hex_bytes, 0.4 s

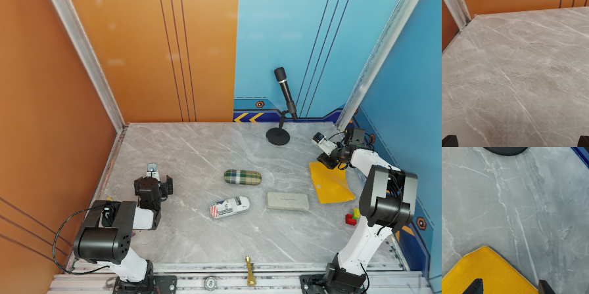R 439 788 625, -13 77 62, 73 -35 59, 46. L -274 807 521, -20 39 90, 98 14 16, 93. Camera 873, 0 76 65, 100 0 0

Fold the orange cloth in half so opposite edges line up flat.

7C18B68A49DF672526A31800800800800800800000
